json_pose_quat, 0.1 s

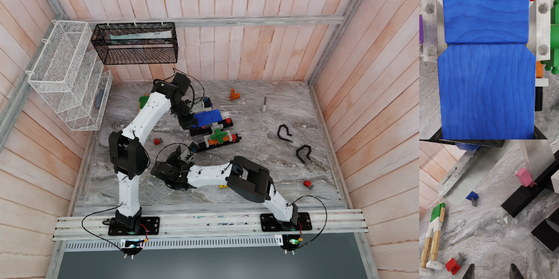R 296 112 97, 94 -3 -35, -24 -79 -56, 30. L 392 56 165, 8 -40 -91, -97 -23 2, 66. Camera -148 -5 966, 49 0 -87, -2 -100 -1
{"right": {"position": [0.296, 0.112, 0.097], "rotation": [0.170, -0.775, 0.275, -0.543], "gripper": 0.030}, "left": {"position": [0.392, 0.056, 0.165], "rotation": [0.135, 0.770, -0.604, 0.158], "gripper": 0.066}}

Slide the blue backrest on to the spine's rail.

{"right": {"rotation": [0.171, -0.775, 0.276, -0.543]}, "left": {"rotation": [0.134, 0.770, -0.604, 0.157], "gripper": 0.030}}
